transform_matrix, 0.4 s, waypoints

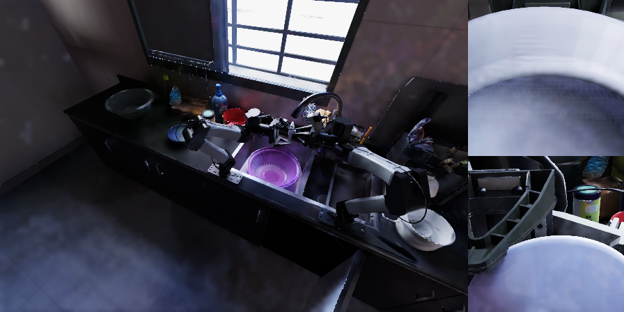R 167 14 498, 0 99 -12, 100 -1 -4, 39. L 137 35 496, -1 -99 11, 2 11 99, 82. Camera -573 -56 1068, 61 33 -73, 47 -88 -1
right matrix: 0.043 0.999 0.003 0.167 0.118 -0.008 0.993 0.014 0.992 -0.043 -0.118 0.498; gripper: 0.039
left matrix: 1.000 0.022 -0.014 0.137 -0.016 0.114 -0.993 0.035 -0.020 0.993 0.114 0.496; gripper: 0.082

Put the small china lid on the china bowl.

right matrix: 0.049 0.999 0.006 0.169 0.134 -0.012 0.991 0.015 0.990 -0.048 -0.134 0.496; gripper: 0.017
left matrix: 1.000 0.013 -0.016 0.135 -0.018 0.109 -0.994 0.036 -0.011 0.994 0.110 0.496; gripper: 0.077
